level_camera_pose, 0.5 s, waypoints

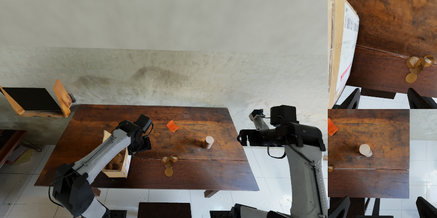R 401 552 323, 0 89 45, 100 0 0, 95. L -101 701 338, 6 99 15, 96 -10 25, 67. Camera 867, 2 74 67, 100 -3 0
R600638331500589545600500500095 L475675334506599515596490525067

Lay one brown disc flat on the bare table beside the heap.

L506704336516598492587490549066
